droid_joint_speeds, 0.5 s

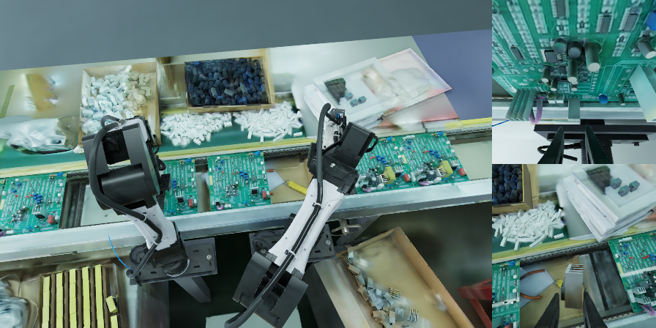R joints -40 39 35 -42 -21 -19, 209 -256 409, 73 -15 -67, -21 -98 -2, 21. L joints 11 96 51 -71 -4 10, 149 203 281, -45 -1 -90, 1 -100 1, 19. Camera -202 3 1106, 49 -7 -87, -12 -99 1

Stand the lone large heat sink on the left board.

[0.76, -0.31, -0.29, 0.34, -0.38, 0.02, 0.89, 0.08, -0.31, 0.35, -0.38, 0.24, 0.24, 0.74]
